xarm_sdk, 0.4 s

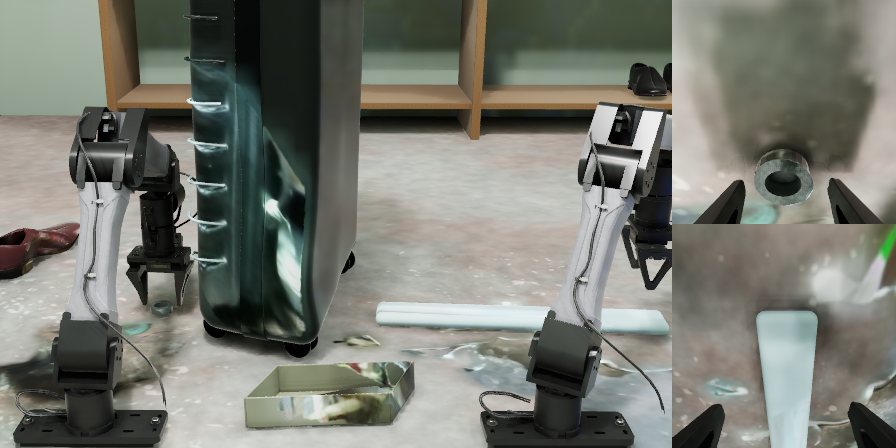R 342 -547 106, -1 1 -100, -100 8 1, 92. L 400 301 28, -2 0 -100, -6 -100 0, 61. Camera -1019 -22 663, 94 0 -33, 1 -100 0
right.set_servo_cartesian([342.5, -546.7, 105.6, 179.7, 0.5, -94.8])
right.set_gripper_position(847)
left.set_servo_cartesian([400.3, 301.1, 28.3, -179.9, 1.0, -3.2])
left.set_gripper_position(560)

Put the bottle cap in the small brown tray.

right.set_servo_cartesian([342.5, -546.8, 105.7, 179.7, 0.4, -94.8])
right.set_gripper_position(850)
left.set_servo_cartesian([399.3, 301.2, 18.8, -180.3, 0.9, -3.2])
left.set_gripper_position(491)
